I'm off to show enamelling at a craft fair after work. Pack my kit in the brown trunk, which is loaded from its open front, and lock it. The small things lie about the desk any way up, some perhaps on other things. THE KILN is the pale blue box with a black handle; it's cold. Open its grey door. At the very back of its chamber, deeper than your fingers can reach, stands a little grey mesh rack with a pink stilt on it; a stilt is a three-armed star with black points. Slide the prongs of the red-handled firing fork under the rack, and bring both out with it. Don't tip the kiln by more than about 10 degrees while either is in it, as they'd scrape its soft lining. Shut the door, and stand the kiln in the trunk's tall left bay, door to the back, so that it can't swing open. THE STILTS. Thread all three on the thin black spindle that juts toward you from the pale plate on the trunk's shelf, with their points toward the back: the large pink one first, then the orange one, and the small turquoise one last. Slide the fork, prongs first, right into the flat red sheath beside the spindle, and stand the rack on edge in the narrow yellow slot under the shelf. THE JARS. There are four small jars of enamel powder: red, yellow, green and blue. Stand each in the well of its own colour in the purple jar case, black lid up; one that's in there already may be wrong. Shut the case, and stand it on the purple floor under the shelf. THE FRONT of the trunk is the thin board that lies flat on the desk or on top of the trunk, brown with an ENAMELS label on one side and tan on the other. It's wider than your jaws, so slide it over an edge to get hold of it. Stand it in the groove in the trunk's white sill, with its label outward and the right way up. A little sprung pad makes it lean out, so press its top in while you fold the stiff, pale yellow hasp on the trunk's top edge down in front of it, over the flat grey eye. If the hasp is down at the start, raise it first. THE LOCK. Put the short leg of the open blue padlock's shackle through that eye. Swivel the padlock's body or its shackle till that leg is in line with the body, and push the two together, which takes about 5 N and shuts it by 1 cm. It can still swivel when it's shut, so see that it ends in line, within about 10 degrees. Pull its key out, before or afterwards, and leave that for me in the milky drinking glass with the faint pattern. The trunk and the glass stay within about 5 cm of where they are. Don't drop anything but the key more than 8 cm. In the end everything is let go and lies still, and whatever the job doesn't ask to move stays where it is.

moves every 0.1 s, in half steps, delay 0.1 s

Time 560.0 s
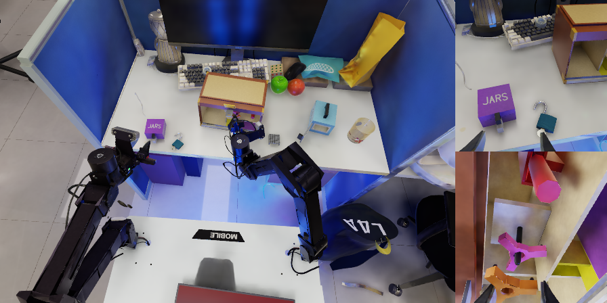C561 R512700401495514599521597487029 L432677361524533591597499475041

R502510504
R502508502
R502508500
R502508502
R502508502
R502506500
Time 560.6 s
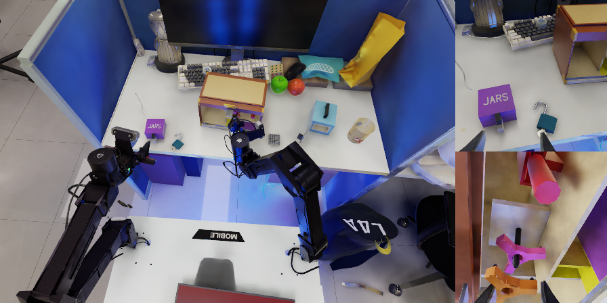C561 R512701402494515599521597486029 L432677361524533591597500475041

hold
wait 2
R500502502502500494490
R502504502503502490490
R502502502504502492490
